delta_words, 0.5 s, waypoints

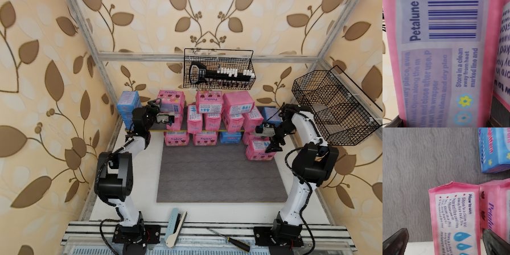R 384 736 506, -39 92 0, 8 4 100, 92. L -158 605 664, 37 1 93, -2 100 0, 66. Camera 882, 0 77 64, 100 0 0

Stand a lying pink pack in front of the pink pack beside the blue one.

R left 24 up 16 near 14 tipnear 3 cw 5 tipleft 8 open 1 L up 19 near 14 tipaway 0 close 41
